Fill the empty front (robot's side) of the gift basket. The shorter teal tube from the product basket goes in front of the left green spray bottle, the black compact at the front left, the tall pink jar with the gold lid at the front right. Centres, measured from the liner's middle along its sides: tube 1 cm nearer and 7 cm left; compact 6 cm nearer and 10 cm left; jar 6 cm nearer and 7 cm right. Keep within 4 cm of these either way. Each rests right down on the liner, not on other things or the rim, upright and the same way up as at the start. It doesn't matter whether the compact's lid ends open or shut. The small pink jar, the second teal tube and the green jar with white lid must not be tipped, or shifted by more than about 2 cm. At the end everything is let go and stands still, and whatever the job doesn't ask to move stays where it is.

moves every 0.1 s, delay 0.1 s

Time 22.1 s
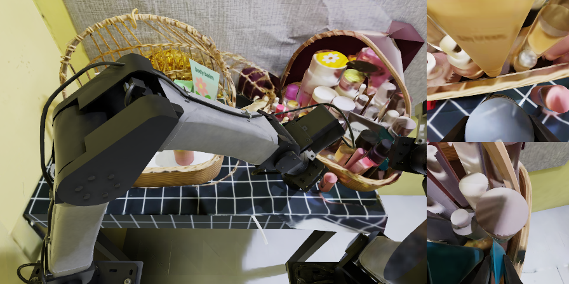C551 R604616335514568572598503479014 L551628330545581539565500424065

R496475494496501503490 L480477491498500504490
R496461496498500503490 L478463491498500503490
R495450497 L478450491
R495444498501499501490 L484434495501500497490
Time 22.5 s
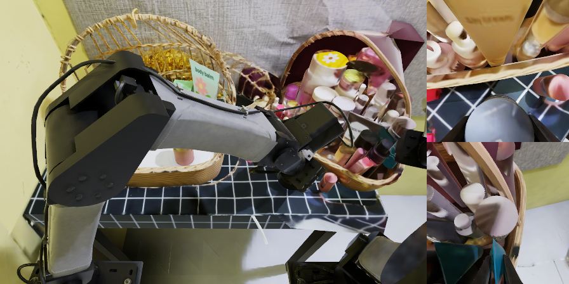C551 R605608334514571569597502477014 L546626329540584536565501424065

R495441498 L489422498502500494490
R494451498501499501490 L493435499503500494490
R493464497 L494454498502501496490
R491477496 L493474496
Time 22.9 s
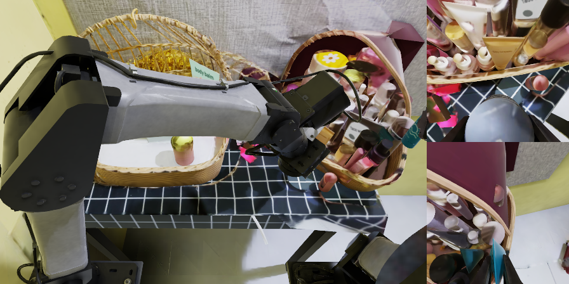C551 R606592335516569570597501477014 L545611329544582537566499425065

R491481497500499502490 L493483495
R493481498 L495482496
R494482499 L497480497502501498490
R495481499 L498480498503501497490
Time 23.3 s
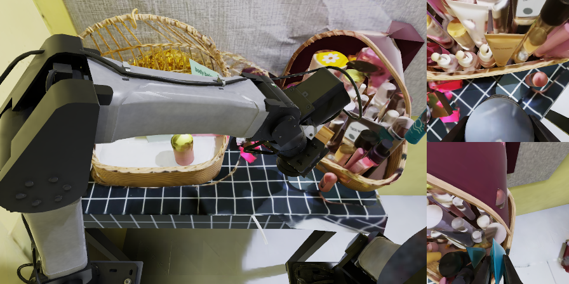C551 R606590335516570570597501477014 L544611329542583536566500425065

R496481499 L500481499503501497490
R496482499502499501490 L501487500502500497490
R495486499 L501496500
R495490499 L501502500
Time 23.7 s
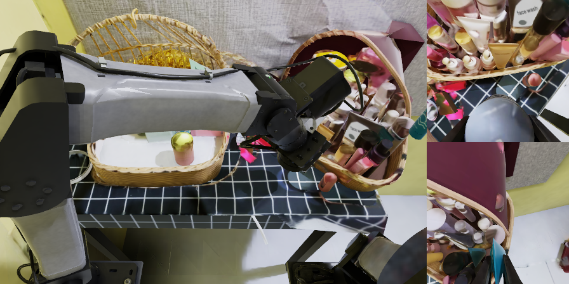C551 R606586335516569570597500477014 L544606328545581538565499424065

R495490499 L501502500
R496490499 L501502500
R496490499 L501503499
R496490500 L501502499
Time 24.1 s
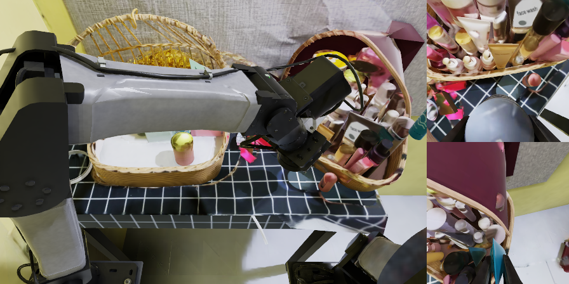C551 R606586335516569570597501477014 L544606328545581538565499424065

R496491500 L501502500
R496494500 L501502501
R496497500 L501502500
R497498500 L501502500
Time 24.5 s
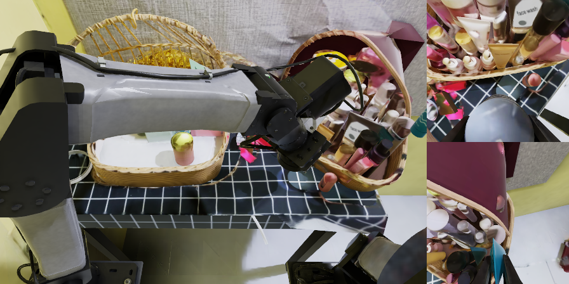C551 R605585335515569571597502477014 L544606328545581538565499424065

R498498500 L501502500
R499497500 L500502501
R500497500 L501502500
R500498500 L501502500
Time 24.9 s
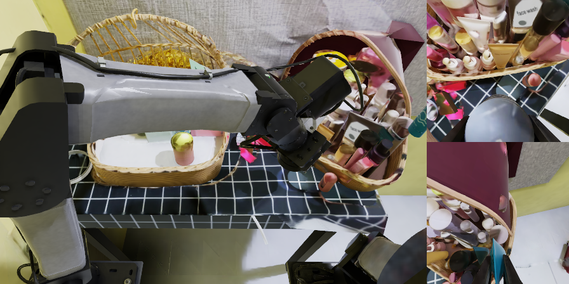C551 R605585335514569571598503478014 L544606328545581538565499424065

R500498500 L501502500
L500502501
L500502501
hold
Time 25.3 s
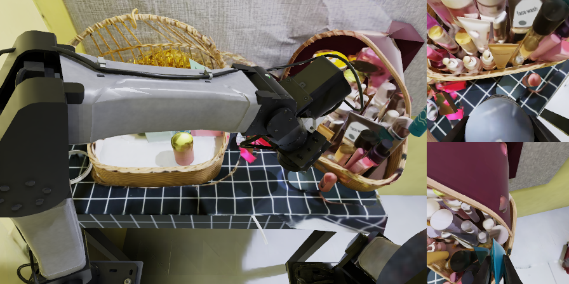C551 R604584335514569571598502478014 L544606328545581538565499424065

hold
R488498499500497500490 L486499501500499501490
R474497498500494500490 L471497502500498501490
R463496497500491500490 L458495503500497501490
R461499497499491500490 L449490504500496500490
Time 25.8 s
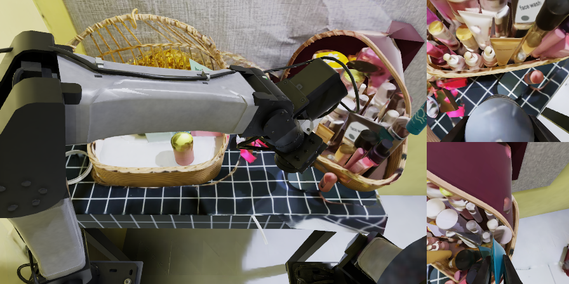C551 R599581335512566574599501483014 L538608328542583538567500425065

R465505495497492502490 L450483505501496499490
R468509495495494503490 L451485503501497499490
R472512494494495502490 L451490500500498501490
R474512494495496501490 L448495499499498502490
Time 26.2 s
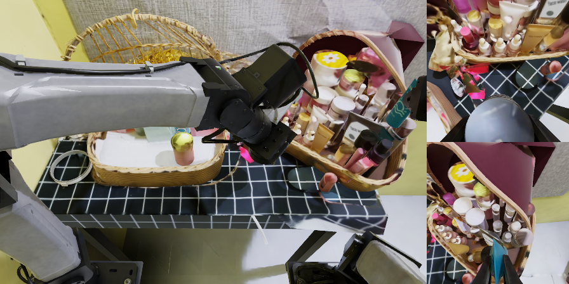C551 R587578336503565576600501494014 L524602332542580542572499430065

R478512494495497501490 L449497498499498503490
R480514495495498501490 L447499497498499503490
R482517495494499501490 L447500496498499503490
R484518495494499500490 L449501495498499503490
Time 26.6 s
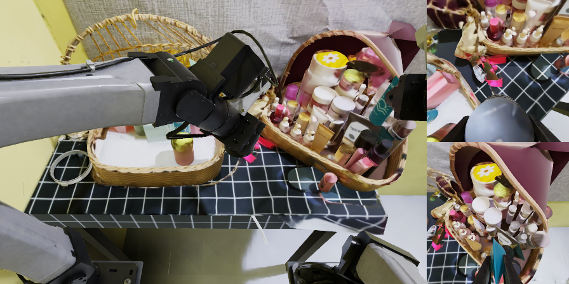C551 R578577335498564577600501501014 L510599334540580545576499434065

R484518495494500500490 L450502494497499504490
R484517496494500500490 L451504494497500504490
R489517497494501500490 L459506493496501504490
R489518497494502499490 L458508492496501504490
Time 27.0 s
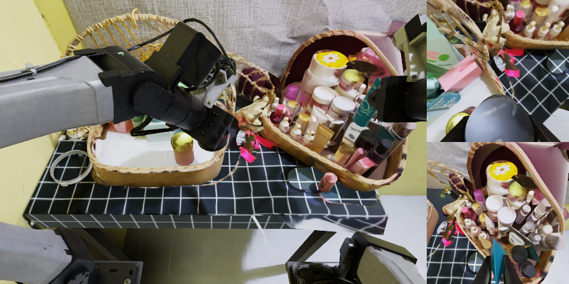C551 R571577335493565576600502507014 L496597336537580547579499439065

R487519498494501499490 L457508492496501504490
R483519498495500499490 L453509492496501504490
R485517499496501498490 L453509492496501503490
R486516500496502498490 L458510491495502503490
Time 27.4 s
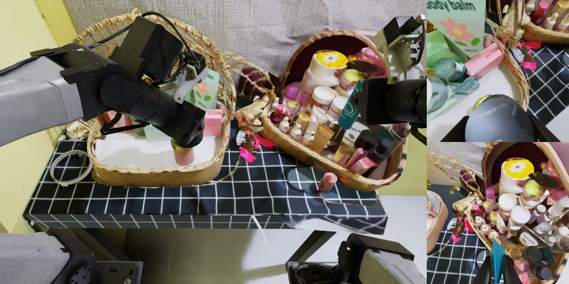C551 R563579334489566574599503512014 L482597338534581548582500443065

R486514501497502498490 L461511490495502503490
R487514502498502497490 L464511490495502503490
R487514503498502497490 L465511489495503502490
R486512505499502497490 L466511488495503502490
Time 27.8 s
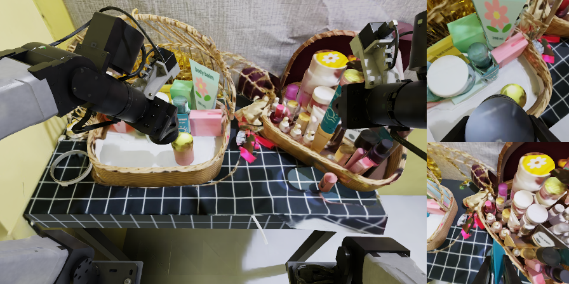C551 R555581333485568571598504517014 L470597340531582549585500447065

R486510506500503497490 L467511488495503501490
R485511508500503497490 L469511488495503501490
R484511510501503497490 L470511488495503501490
R483511511501502497490 L471513490496503501490
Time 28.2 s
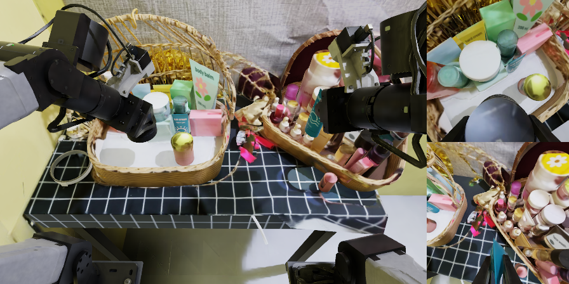C551 R547581332481568571597504522014 L458598341527583549587501451065

R481510512502502497490 L472515492497503500490
R478512513501502497490 L473524495498504500490
R475512513502501497490 L475532497499505500490
R473512514502501497490 L482540499499505499490
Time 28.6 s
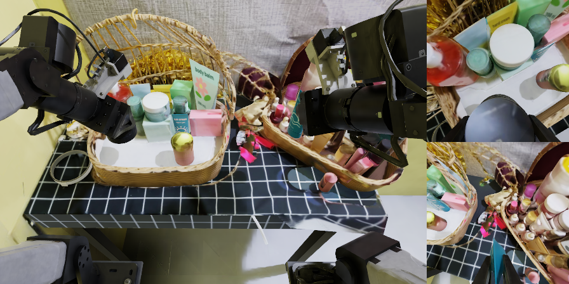C551 R538582332477569569596504528014 L446602342524584550589502454065

R472511514503501497490 L488544502500505498490
R481509514503503497490 L496535502501505498490
R478507514504504497490 L500531501501505498490
R473507515504504497490 L503528500501504498490
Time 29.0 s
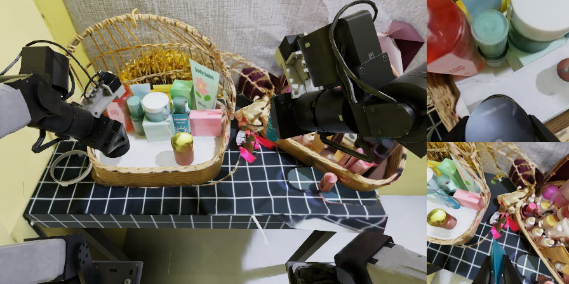C551 R527586333475571566595503532014 L442614342523584548588502453065

R464505515505504498490 L503528498500503497490
R461503518505505499490 L504527495498503497490
R471497518506506500490 L504519495499503497490
R471495519507507501490 L504515495499503497490
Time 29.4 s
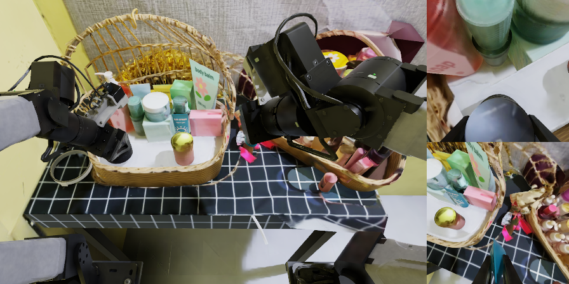C551 R516590334475573564594501535014 L441620342524585548588502453065

R468496518507506501490 L505516493498503497490
R464498518507505500490 L505515492497503497490
R465501517506505500490 L505514491497503497490
R471500517506506500490 L505511491497503497514
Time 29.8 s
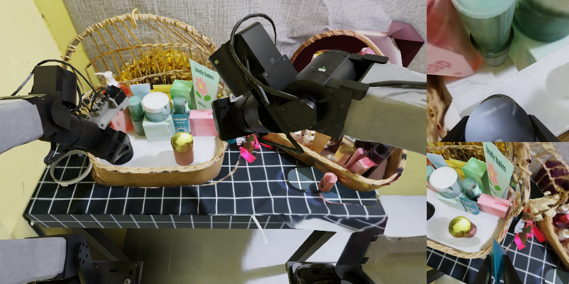C551 R505590336475572564594502535014 L441621342524585548588502453065

R473499516507506500490 L505510492497503497508
R477499515507505499490 L505510490497503497505
R479500513506505499490 L505512488495503497500
R482500513506505499490 L503507484494503497500
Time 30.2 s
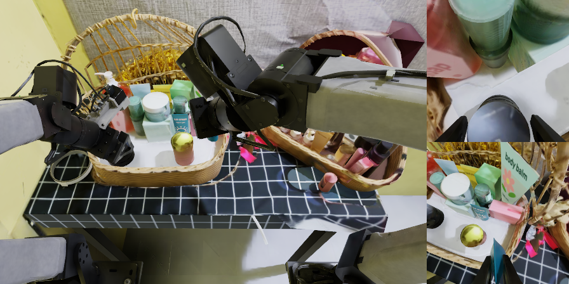C551 R497591337475572565594502534014 L442621342525584548588501452073

R483500512506504499490 L502501481494502498500
R486501512505504498490 L500493476493502498500
R487502511505504498490 L500484473493503498500
R488502511505504498490 L497473475496502498500
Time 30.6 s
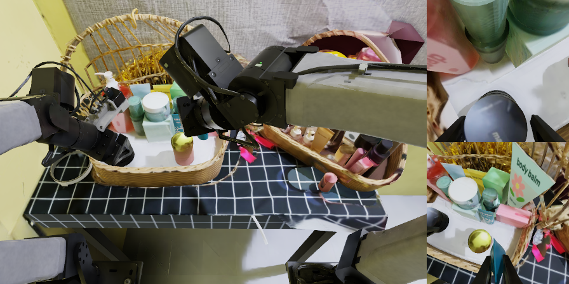C551 R492590339474571565594503534014 L441620339525585546588500452073

R490503510505504498490 L497467477497502498500
R493502510505504498490 L500477479496502498500
R494502510505504498490 L501481479495502498500
R494502509505504498490 L501485479495502498500
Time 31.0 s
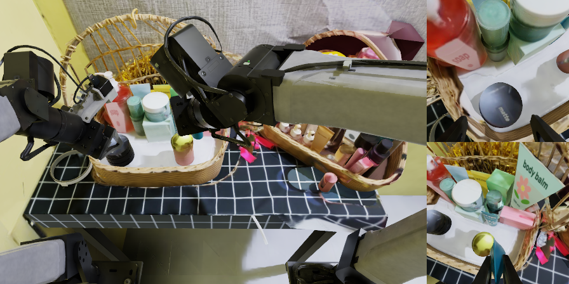C551 R490591339474571565594503534014 L439610337525584548588501452073

R494502509505503498490 L500483481496502498500
R495503509505503498490 L500482483497502498500
R495503509505503498490 L502486484497502498500
R493503509505503497490 L504492485497502497500
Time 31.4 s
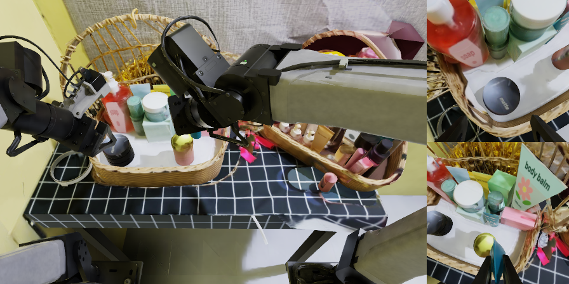C551 R490591339474571565594503534014 L437605336524584548588502453073

R491504509505503497490 L505496486496502497500
R490503509505503497490 L505497488497502497500
R491504509505504497490 L505497489497502498500
R491503510505504498490 L505497490497502498500
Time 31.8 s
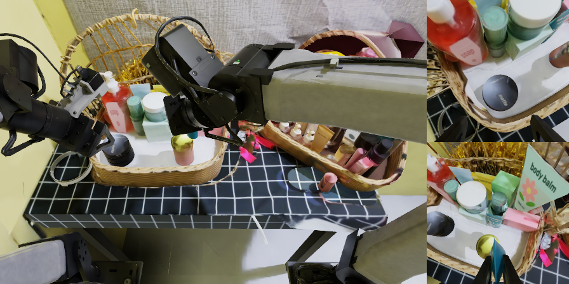C551 R487591339474571565594503534014 L437605335525584548588501452073

R491504509505504498490 L504497490497502498500
R493504509505504497490 L504497492
R495503509505503497490 L503499494
R497503509505503497490 L502500496
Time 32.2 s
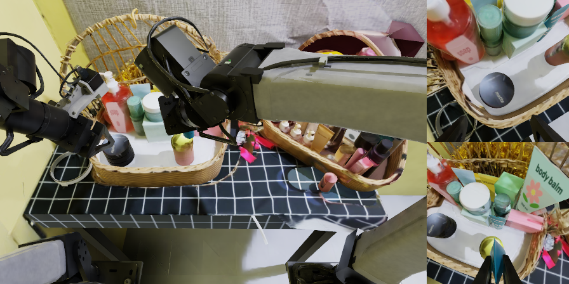C551 R485591340474571565594503534014 L438604333527585546587499451073

R498503508505503497490 L501500498
R499503508505503497490
R498503508505503497490
R499503507504503498490
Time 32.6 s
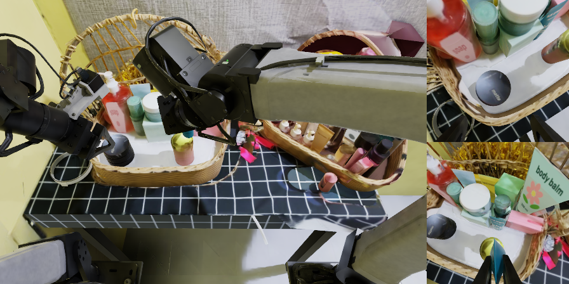C551 R485591340475570567594502533014 L438604332528585545587498451073

R499502505503502498490
R500499503503502499490
R500499502
hold
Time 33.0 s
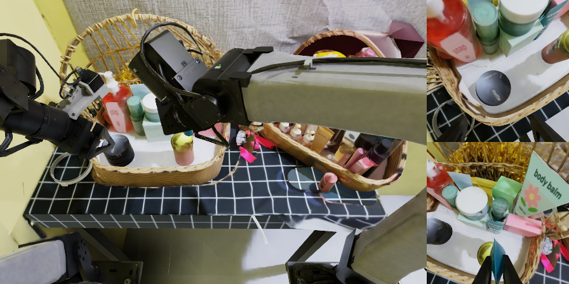C551 R485592342478568570595499531014 L438604332528585545587498451073

hold
hold
hold
R487503503499504500490 L490494493502492500500
R473505507499510500490 L481488486503485500500
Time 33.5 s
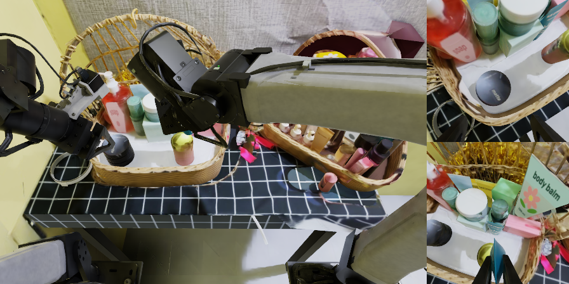C551 R484591342478568570595499530014 L438604332527585546587498451073

R462507508498511500490 L475485480502481500500
R465512506497511498490 L476489476499479498500
R485511502497509496490 L485498481496485497500
R489509502497509495490 L486498483496486497500
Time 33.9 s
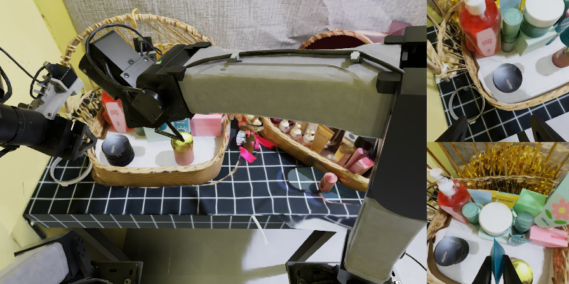C551 R467593346482567572598502522014 L430597327517582555595501469073

R488508501497509495490 L486497483497486498500
R481509503497509495490 L483494483498485498500
R482514501496509494490 L485493483499485498500
R484518503496508494490 L487495485498487498500
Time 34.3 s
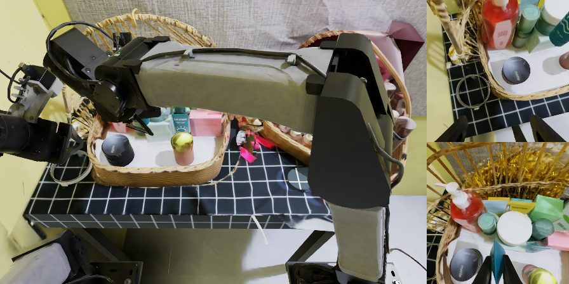C551 R456592349486566574599505515014 L424594322509581558599501483073

R484518504497508495490 L489497486498488498500
R487527507498505495490 L491498489497490498500
R490536510498503495490 L492499490498491498500
R495539509498502494490 L494500492498493498500
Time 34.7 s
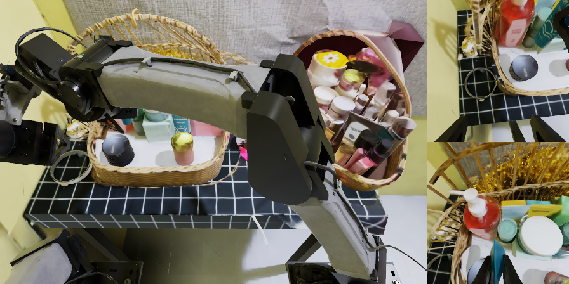C551 R449598352488566574599505511014 L422592320505580559600501491073

R497535509499501496490 L494500492498493498500
R499529509 L494499493498493498500
R503527507 L494499493499493498500
R506533504499501498490 L495499493499493498500
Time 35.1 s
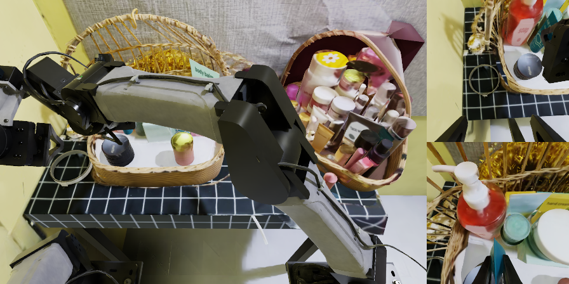C551 R446606353489566574599505511014 L419591318501580559600501497073

R508533502498501496490 L496500493499494497500
R508529502498501496490 L496499494499494497500
R508525502498501496490 L496499495499495497500
R510527501498501495490 L497499495499495498500
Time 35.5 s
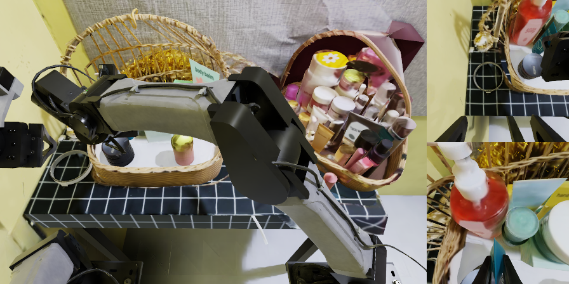C551 R446611353488566574599505511014 L417590316498580560600501502073

R510525500498501494490 L497500495499495498500
R511523500497501494490 L497500495499495498500
R511519501498501495514 L496499495499495497500
R511517501498501495513 L496499495499495497500
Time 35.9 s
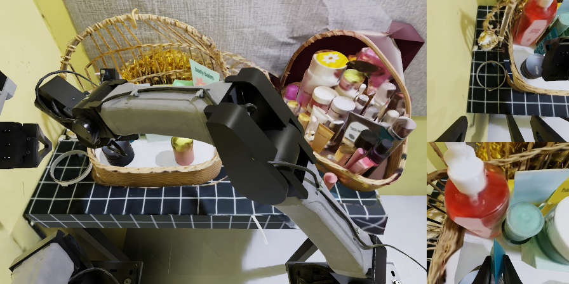C551 R446613353489567574599505511015 L416589315495580560600501506073

R512517500497501494511 L498500497499496497500
R512516500497501494500 L500502498499498497500
R513509497497501494500 L501503499
R514502495497501493500 L501503499
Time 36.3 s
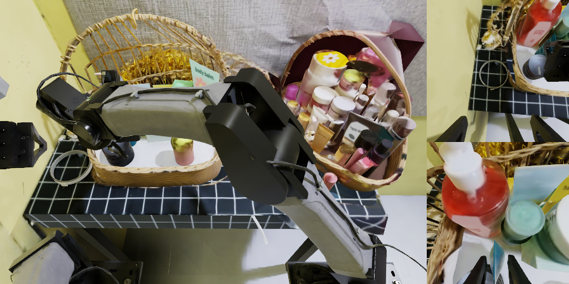C551 R447615353490567573599503511026 L415589314494580560600500509073

R513488490498501494500 L502503500
R511478487498501495500 L501503500
R508473488 L501503500
R505466488 L501503500
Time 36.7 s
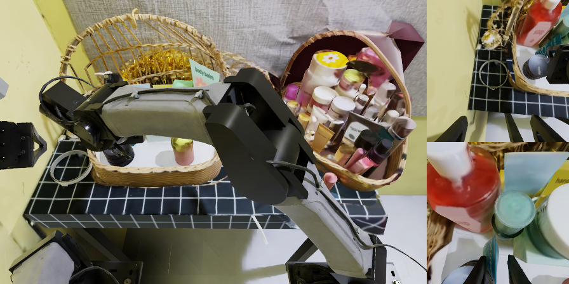C551 R450614352494569572600498510026 L415589314495580560600500509073

R503466487500501501500 L501502500
R502466486
R502466487
R503467488
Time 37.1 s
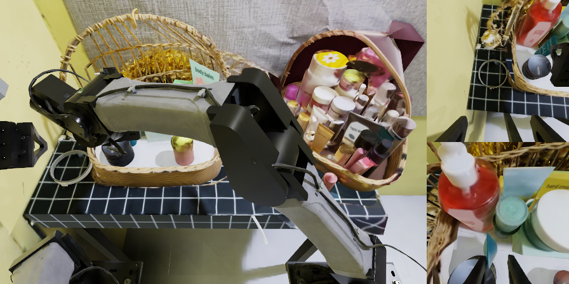C551 R449610350494569572600499509026 L415589314495580560599499510073

R504469489501500501500
R504471489
R504470489
R502467490502499503500
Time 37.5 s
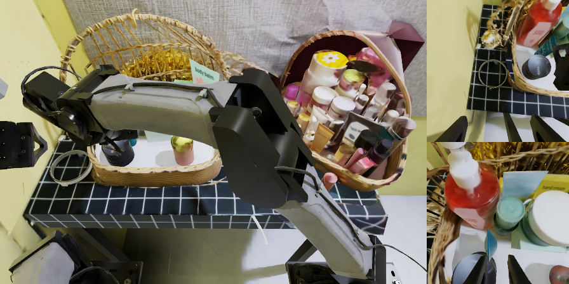C551 R449608348495570572600498509026 L415589314495580560599499510073

R502469491502499503500
R503471492501500503500
R504471493501500503500
R503470493501500503500
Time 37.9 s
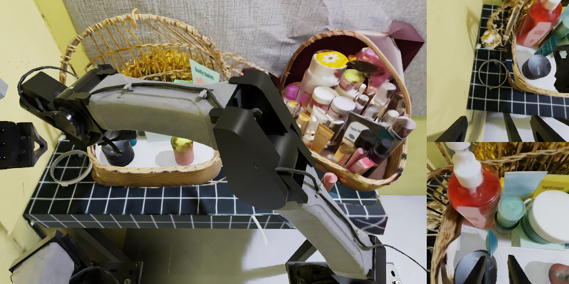C551 R449608348495569572600498509026 L415589314495580560599499510073

R503471493502500503500
R503470494502500503500
R503474494501500503500
R502478496501500503500
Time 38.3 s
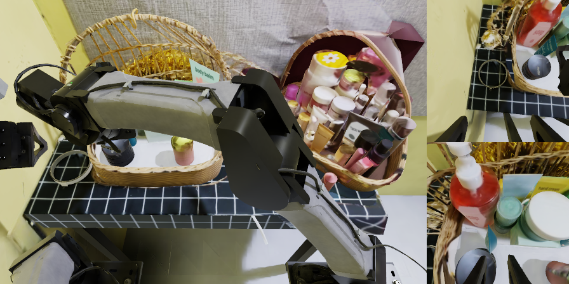C551 R449604346494569572600499509026 L415589314495580560599499510073

R502487499
R501498500
R500505500
R499506500
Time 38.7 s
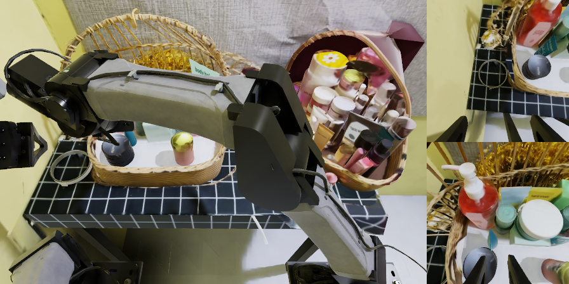C551 R450599346493568573600501509026 L415589314495580560599499510073

R499506500
R499505500
R499505500
R499505500
R499505500
R499505500
R499505500
R508500494499496499512
R516494488498493498512
R526486481496490498523
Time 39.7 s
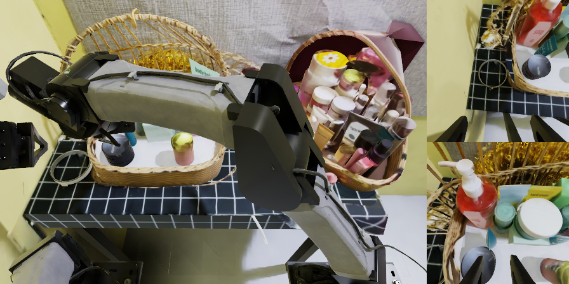C551 R453602345496570571599495510037 L415589314495580560599499510073

R525468479497487503517
R514466485498489507508
R513468484498488507518
R512478484497487505518
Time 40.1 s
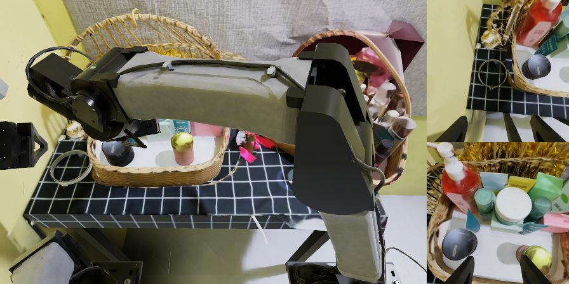C551 R463593338489572569598496520067 L415589314495580560599499510073

R516486482496487502510
R513484484496488503521
R509482487497489504520
R508486489497491504510
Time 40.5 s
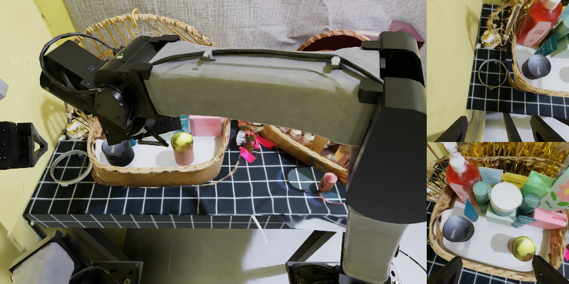C551 R468590334485574565596495528091 L415589314495580560599499510073

R507489491497492503500
R506492492497493503500
R506493493498493502500
R507494493498494502500
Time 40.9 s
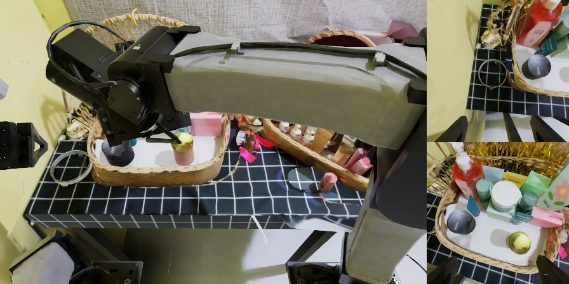C551 R470588332481575563594496533092 L415589314495580560599499510073

R507493494498494502500
R507492494498495503500
R506493495498495503500
R504495496498496502500
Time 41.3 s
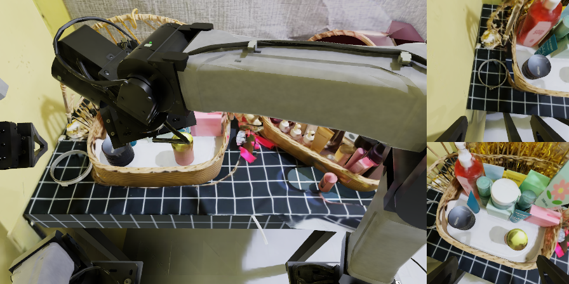C551 R472586330479575562593497535092 L415589314495580560599499510073

R502497497498496502500
R501498497498497502500
R502498498498497502500
R502498498498497502500
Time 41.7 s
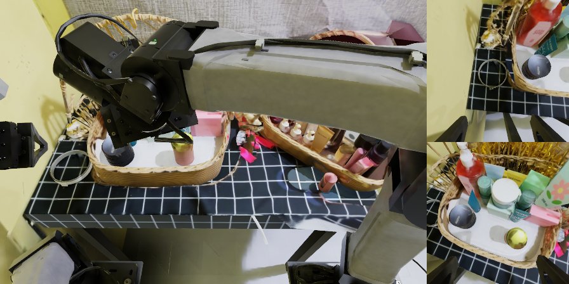C551 R472586330478576562593497537092 L415589314495580560599499510073

R501498498499498502500
R500497500
R499498502
R499499502
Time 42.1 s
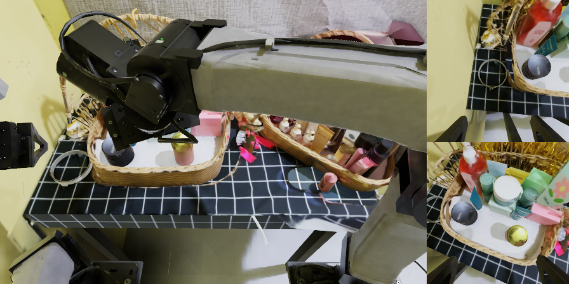C551 R472586329476576560592498539092 L415589314495580560599499510073

R499499502
R498499502
R498498502
R499499501
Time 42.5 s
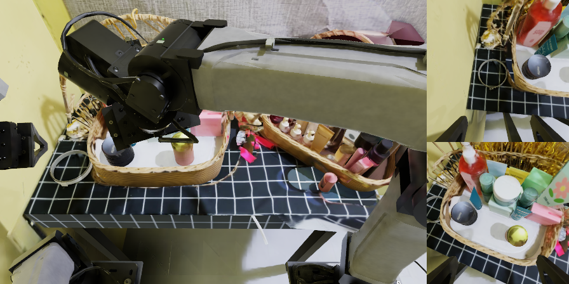C551 R472586329476576560592499539092 L415589314495580560599499510073

hold
hold
hold
hold
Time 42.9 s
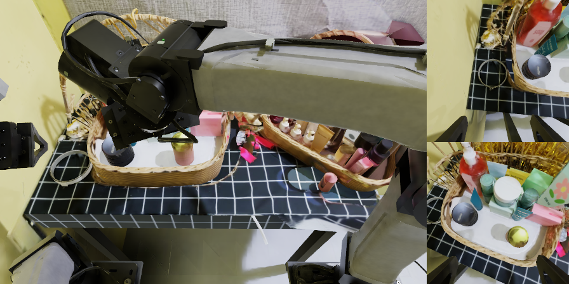C551 R472586329476576560592499539092 L415589314495580560599499510073

hold
hold
hold
hold
